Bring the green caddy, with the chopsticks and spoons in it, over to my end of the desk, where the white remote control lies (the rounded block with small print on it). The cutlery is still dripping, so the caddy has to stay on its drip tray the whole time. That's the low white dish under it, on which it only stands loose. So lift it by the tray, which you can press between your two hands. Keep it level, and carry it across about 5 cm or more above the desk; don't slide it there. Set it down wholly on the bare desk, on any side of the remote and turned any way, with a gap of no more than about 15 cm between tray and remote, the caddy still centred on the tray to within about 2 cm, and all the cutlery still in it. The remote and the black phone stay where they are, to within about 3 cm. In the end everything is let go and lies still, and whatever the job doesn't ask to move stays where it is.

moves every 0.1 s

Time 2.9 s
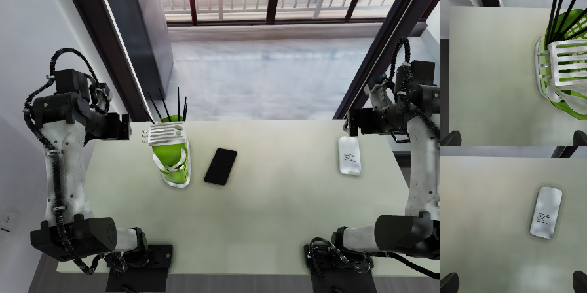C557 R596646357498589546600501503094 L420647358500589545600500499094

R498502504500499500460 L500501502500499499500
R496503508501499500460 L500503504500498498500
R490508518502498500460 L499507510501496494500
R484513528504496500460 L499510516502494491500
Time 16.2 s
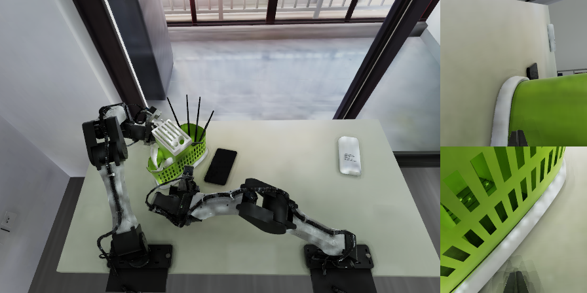C557 R462716354494550587598521494000 L447706396594535502534410471000

R509488506498505500500 L488500502532509504500
R510490507497506500500 L489501501531509504500
R510491507497506499500 L490502499531509504500
R509492507497506499500 L491503498530509504500
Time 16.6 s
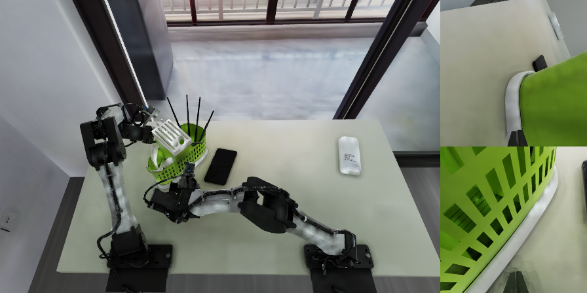C557 R463713355498551586597523489000 L444707395593536503531424443000

R511497507497505498500 L492503497530509504500
R513501506496505497500 L492503498531509505500
R513504506496505496500 L492502499533509505500
R511503507496505497500 L492501500534509506500
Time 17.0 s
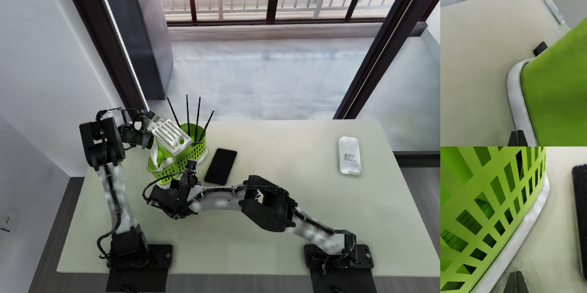C557 R465712357502552585596522484000 L443711392593536501526437427000

R511503506496505497500 L492499501536509507500
R511503506495505497500 L493497501537510508500
R511503506494505496500 L494494502538510508500
R510504507493504497500 L496494501539511510500
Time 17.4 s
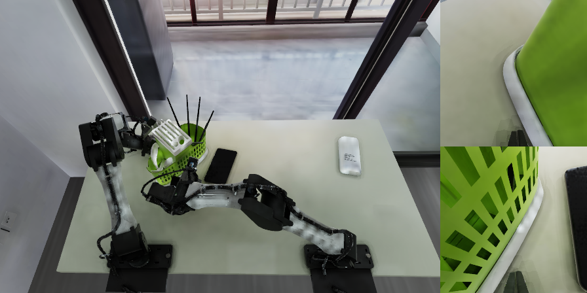C557 R467711359507554584595521479000 L443714389592538501519456412000

R510506507493503497500 L498495499538511510500
R509507506493502497500 L501496499532510510500
R506507504493501497500 L502495502527507509500
R504507502494501498500 L501493505521505508500
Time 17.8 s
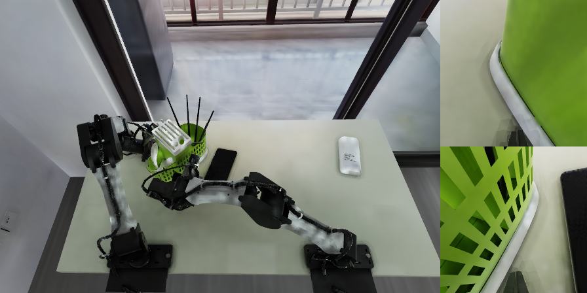C557 R468712361509556582595520476000 L444717385591542501513474404000

R500507501493500498500 L502492505517504508500
R498507501492500498500 L503492505514504509500
R496507501491500498500 L504491503513503509500
R500507501491500498500 L503491504512503508500
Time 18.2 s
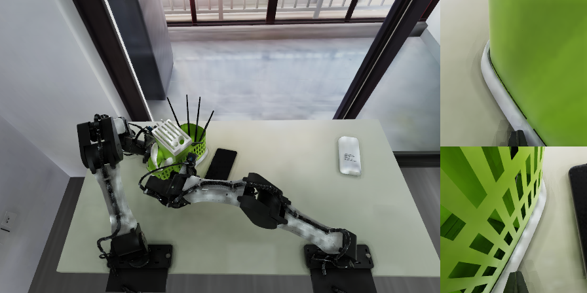C557 R465712361508559580595521475000 L445717384589546500511480403000

R502508501491500497500 L502492505511502508500
R503509502492500497500 L503492505509501508500
R502509502493500497500 L503492505508501507500
R504508501494500497500 L502492505507501506500
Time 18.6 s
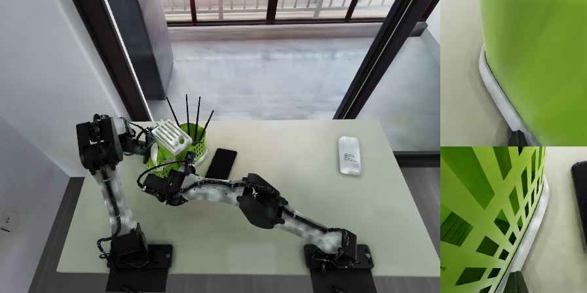C557 R465712362509561579594520473000 L445717383588548501512482402000

R503508501494499497500 L503492505507501505500
R503507501494499498500 L503492506508502505500
R503507501495499498500 L503492506508502505500
R503507501495499498500 L503492505508502505500
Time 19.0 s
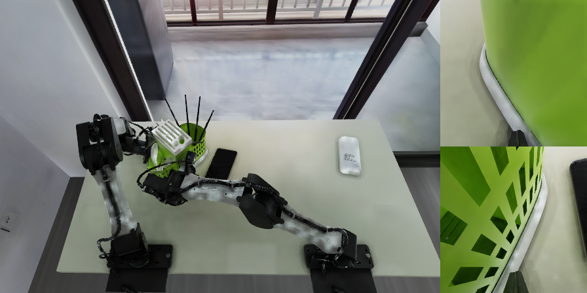C557 R465713362510563577594518473000 L445717384587550502512483402000

R502506502496499498500 L502492505508502504500
R501504502497498499500 L503492504506502502500
R499503502 L505493502504502500500
R498502501 L506493499
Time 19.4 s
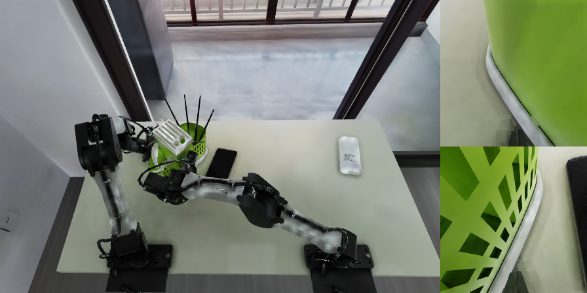C557 R466714362511564576595516472000 L444717385584553504513488402000

R498501501 L506493498
R498501501 L506493498
R498501501 L506493498
R496499501 L506494498
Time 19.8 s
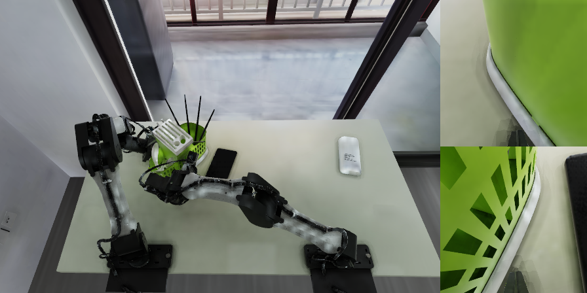C557 R467715362512565575595514472000 L444717385584554505512489401000

R495496501 L506494498
R495496501 L506494498
R495496501 L505494498
R495496501 L505494498
R495499502503498502500 L506497497500500495500
R495501503505497501500 L506500497500500493500
R496501506507498501500 L508502496501500491500
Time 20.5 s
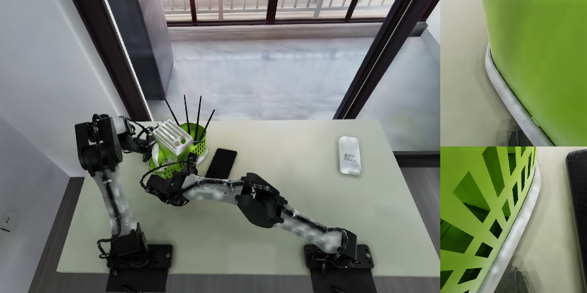C557 R467717362512564576595513473000 L445717385585553504512489401000

R495497508509498503500 L508503497501500490500
R495498506507498502500 L508504498501500490500
R494499505506498502500 L509505497501500489500
R493500505506498501500 L511507497500500489500
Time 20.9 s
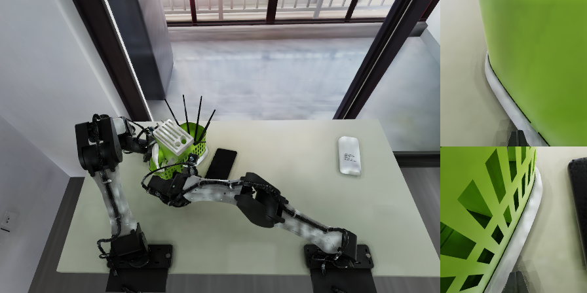C557 R467717363512559580595516474000 L445716385586550505512490401000

R492500505505498501500 L511508495500500489500
R492500506505498500500 L511510494500500491500
R492500505504498500500 L509511494499501492500
R492500505504498500500 L508512494499501494500
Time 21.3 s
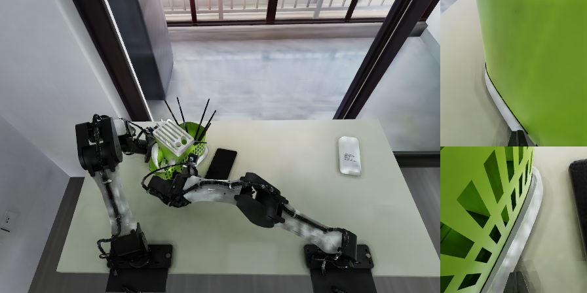C557 R467717364512558580595516474000 L447715385589545508513490401000

R492500505504498500500 L507512494498502496500
R492500505504498500500 L507513494498502496500
R492500505504498500500 L506513494498502496500
R492500504503498500500 L506513494498502496500
R492500504503498501500 L506513494498502496500
R492500504503498501500 L506513493498502496500
R492500504503498501500 L506513493498502496500
R492500504503498501500 L506513494498502496500
R492500504503498501500 L506513493498502496500
R492500504503498501500 L506513494498502496500
R492500504503498501500 L506513494498502496500
R492500504503498501500 L506517492497502497500
R492500504503498501500 L505521490495502498500
R492500504503498501500 L505524489493503499500
R492501504503498502500 L504527488492503500500
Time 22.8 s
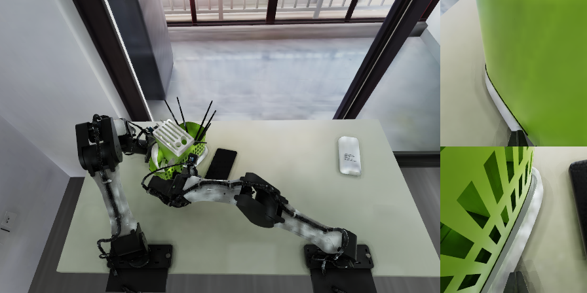C557 R467717364512558581595516474000 L447715385589545508514490401000

R495503502501499503500 L503528490490502499500
R500505499499500504500 L502529494489501498500
R500506499499500504500 L502529492489502499500
R500508498497500504500 L502527490489502500500
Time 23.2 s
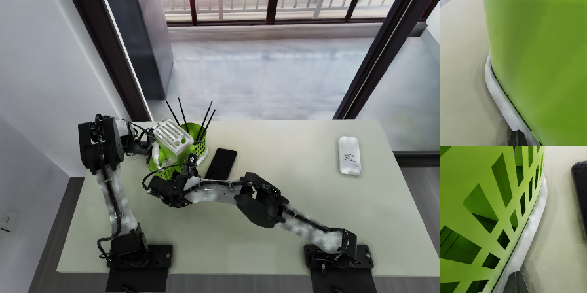C557 R467717364511557582595518475000 L448717386590544506513487402000

R500508498497500503500 L500521489491502501500
R499508499497500503500 L500518489492502501500
R498508499497500503500 L500516489492502501500
R498507499497499503500 L500514488493503502500
R497507500497499504500 L501511488494503502500
R496506500497499504500 L501509488494503502500
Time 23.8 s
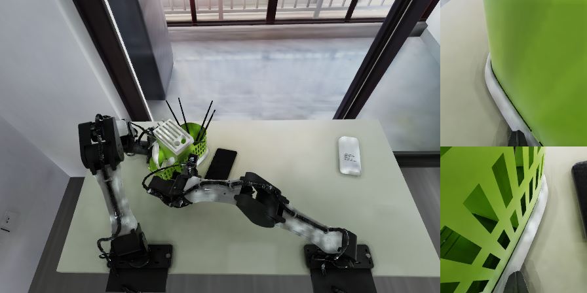C557 R467717365510556582595519475000 L448717386590544506513487402000

R496506500497499504500 L501510488494503502500
R496506500497499504500 L501510488494503502500
R496506500497499504500 L501510488494503502500
R496506500497499504500 L501510488494503502500
R496506500497499504500 L501510488494503502500
R496506500497499504500 L501510488494503502500
R496506500497499504500 L501510488494503502500
R496506500497499504500 L501510488494503502500
R496506500497499504500 L501510488494503502500
R496506500497499504500 L501510488494503502500
R496506500497499504500 L501510488494503502500
R496506500497499504500 L501510488494503502500
R496506500497499504500 L501510488494503502500
R495505503497499504500 L506512481492505503500
R494504507496498504500 L512515474489507504500
R488499511497498507500 L517515465485510503500
R483495516498497510500 L522515456481512503500
R482493517499497511500 L523514455481512502500
R481492517499497512500 L523513456481512502500
R479481520502498514500 L525504460482511499500
R478470523505499517500 L527495464483509496500
R478464522506500517500 L528490465484509496500
R478459522507500517500 L528485465484509495500
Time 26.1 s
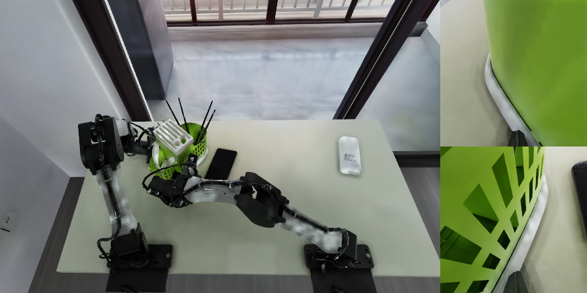C557 R467717365510556582595519475000 L448717386590544506513487402000

R479456519506500517500 L529481463484510495500
R479452515506499517500 L531479460483510495500
R480447510506499517500 L532473457483511495500
R482442506506498516500 L534467455483511494500
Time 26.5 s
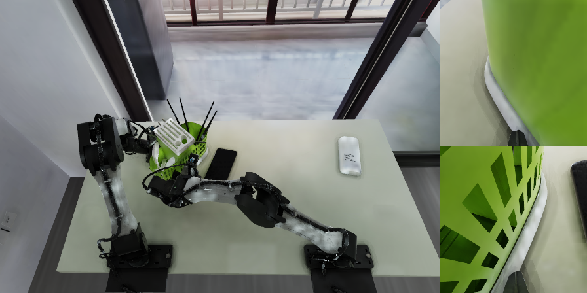C557 R467716364510556582594521474000 L448715385588546506513488402000

R486438501506497514500 L537462454483511493500
R488437496505497513500 L539460452484510492500
R491438494505497512500 L541461450484510492500
R493439493506497512500 L542461451484510492500
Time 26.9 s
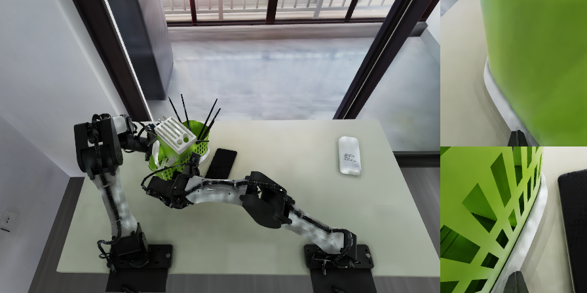C557 R469709360510557582594522474000 L450708381588547504511488401000

R496441493506498511500 L544462451485510491500
R498442492506498511500 L546463451486509491500
R500444490507498511500 L546464450487508491500
R503445489507498511500 L549464451488508490500
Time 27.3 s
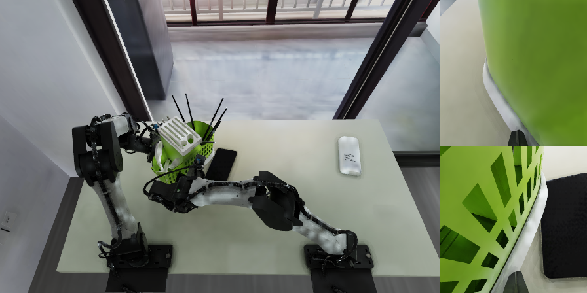C557 R474702354510557581594522473000 L456701375588547501509486401000

R506449490508498511500 L551467453489508490500
R507452490508499510500 L552469455490507489500
R508457490509499510500 L554473455491507488500
R509460490509499511500 L555474456492507487500
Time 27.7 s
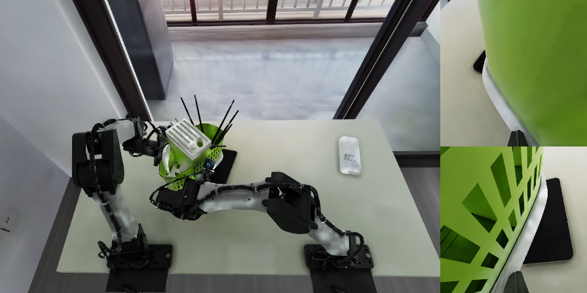C557 R482698347511558581594521472000 L464697368588547500508485401000

R511464491510498510500 L557476457494508486500
R511465492510498510500 L558476459494509485500
R511466494511499510500 L558476461495510484500
R511467496511499510500 L559475462496511484500
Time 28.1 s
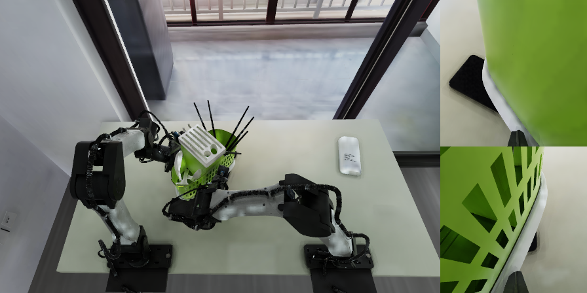C557 R493697340512558580593521470000 L475696361588547498506485401000

R512468497511498510500 L560474462497513483500
R512467498512498510500 L560473462498514483500
R512467501512498511500 L561472463499516483500
R511468502512498511500 L561472463499518483500
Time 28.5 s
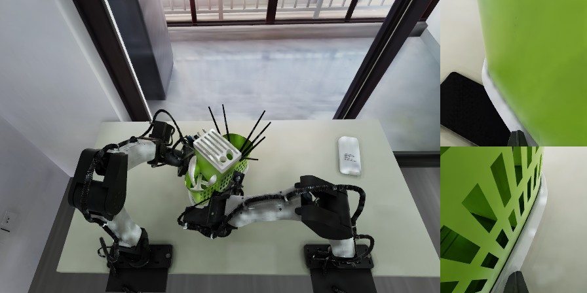C557 R504697335514558580593520469000 L487695357589546496504484401000

R512469505512498511500 L563479466497519484500
R511470506512498511500 L563487467495520485500
R499470508512497512500 L551487469495519485500
R501471510512498511500 L553486469496521484500
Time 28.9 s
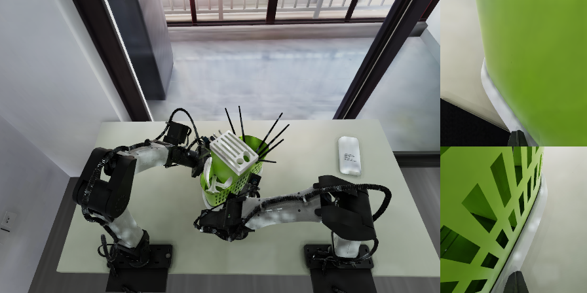C557 R515697333516559579593519467000 L498696355588546493501482402000

R504471513513499512500 L557483470498522485500
R513469516514499512500 L566481470499523485500
R517467519515500512500 L570478471501524485500
R516469520515500512500 L571480472501524484500
